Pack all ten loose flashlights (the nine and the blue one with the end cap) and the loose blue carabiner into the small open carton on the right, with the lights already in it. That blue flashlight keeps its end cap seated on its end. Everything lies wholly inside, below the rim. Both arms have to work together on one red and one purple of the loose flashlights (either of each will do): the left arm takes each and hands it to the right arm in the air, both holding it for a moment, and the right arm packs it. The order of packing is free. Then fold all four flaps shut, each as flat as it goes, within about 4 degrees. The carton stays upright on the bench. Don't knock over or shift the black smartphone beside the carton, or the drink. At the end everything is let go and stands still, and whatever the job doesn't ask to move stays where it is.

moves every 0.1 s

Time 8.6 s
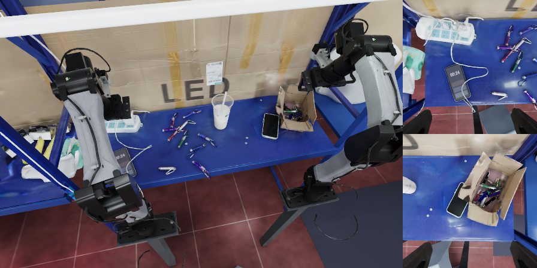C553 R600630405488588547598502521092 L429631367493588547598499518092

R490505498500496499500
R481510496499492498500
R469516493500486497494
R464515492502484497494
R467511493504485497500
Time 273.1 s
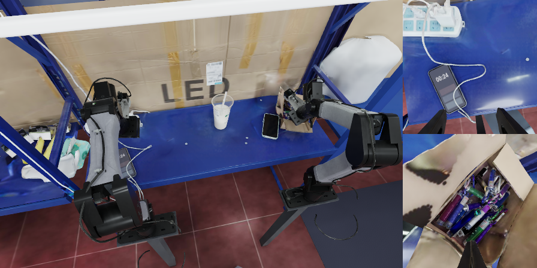C553 R606683417510579561584461537000 L435655369497589545600500506058

R496482478524529508500
R498482477524529508500
R499483475524530509500
R500484473524531509500
R501485471524531509500
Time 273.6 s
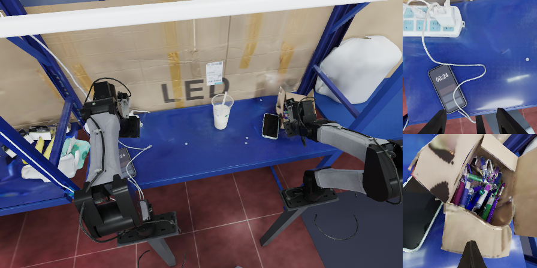C553 R601683405523567571593463506000 L435655369497589545600500506058

R502487468524532509500
R505490464523533509500
R510506471518529507500
R516522480514525504500
R519532491510519502500
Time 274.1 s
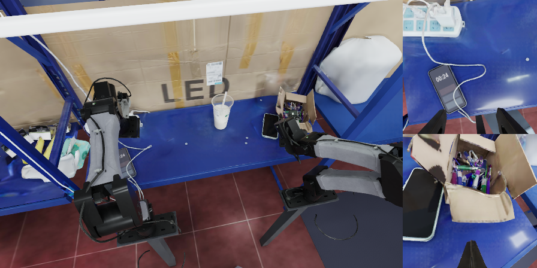C553 R600689394537557574593470477000 L435655369497589545600500506058

R513529501510513502500
R504513509512508504500
R500500519514506505500
R500494525514506505500
R503496524511505503500
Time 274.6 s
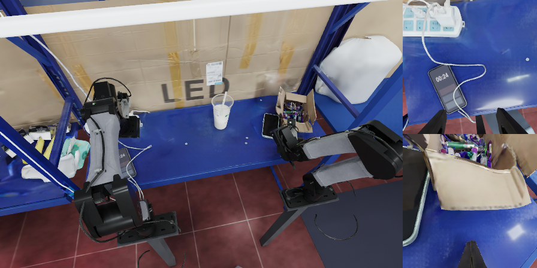C553 R602700395542556572591471470000 L435655369497589545600500506058

R502497520509503502500
R500495516508501502500
R499493515507500502500
R500493514506500501500
R500494514504500501500
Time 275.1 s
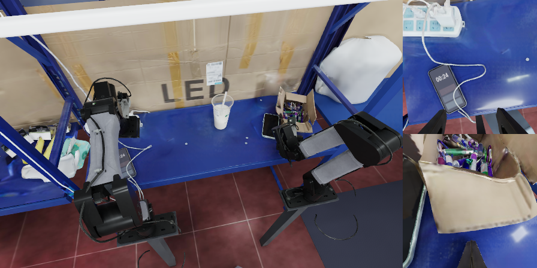C553 R603701400542553573591473467000 L435655369497589545600500506058

R500495513504500500500
R500494514504500501500
R499492514504500501500
R498491512505501501500
R497490511505501501500
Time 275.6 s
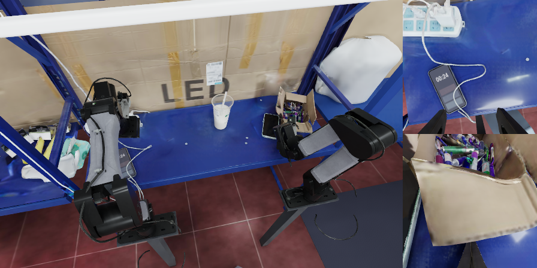C553 R604702401542554573590472468000 L435655369497589545600500506058

R497490510505501501500
R497488510505501501500
R497488510505501501500
R497489509505501501500
R499492505504501500500
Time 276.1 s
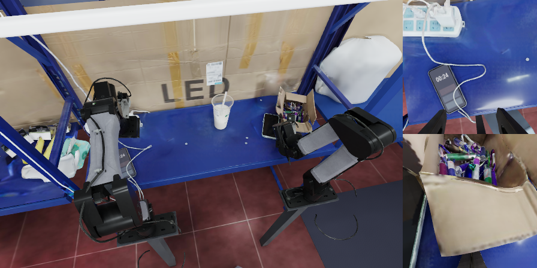C553 R603701403542553574591474467000 L435655369497589545600500506058

R500495502
R501496501
R501497500
R501498500
hold
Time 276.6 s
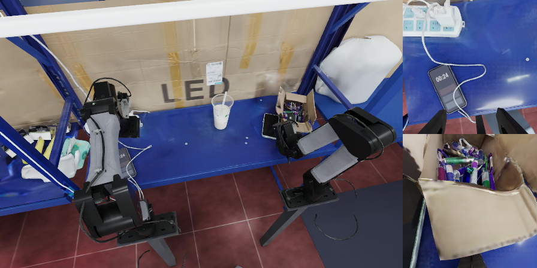C553 R603700404543551574590474466000 L435655369497589545600500506058

hold
hold
hold
R498499491
R497497482
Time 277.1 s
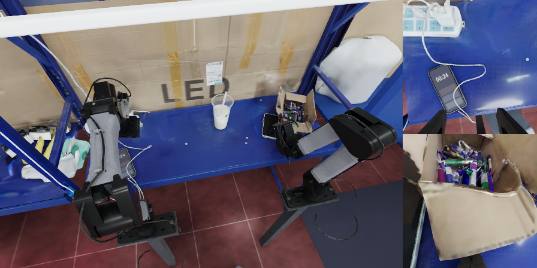C553 R603698404543550576590475465000 L435655369497589545600500506058

R496496470
R500502458496501499500
R506490457493502498500
R512476460491504496500
R514465473487504498500
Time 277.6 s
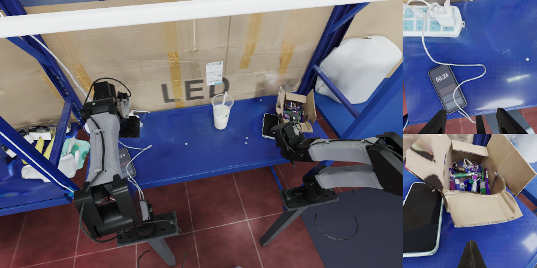C553 R598686397537546581593484466000 L435655369497589545600500506058

R512463485483503499500
R512482495476501502500
R509499502471499507500
R503509508468496511500
R494511512468492514500
